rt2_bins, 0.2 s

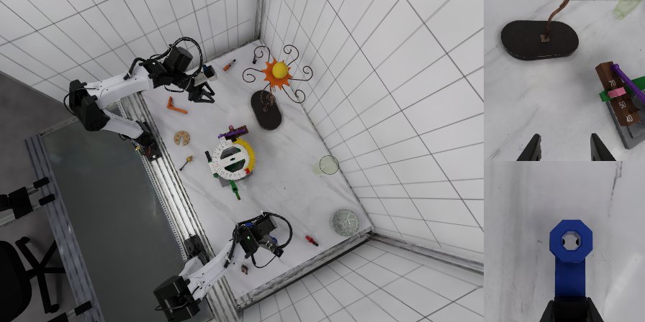R 300 -330 67, 25 -31 -92, -87 -48 -8, 25. L 367 282 183, 58 -49 -65, -38 -87 32, 42. Camera 297 -149 976, 8 16 -98, 89 -45 0

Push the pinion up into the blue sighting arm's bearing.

0 128 132 134 129 122 146 255 136 143 116 134 123 145 145
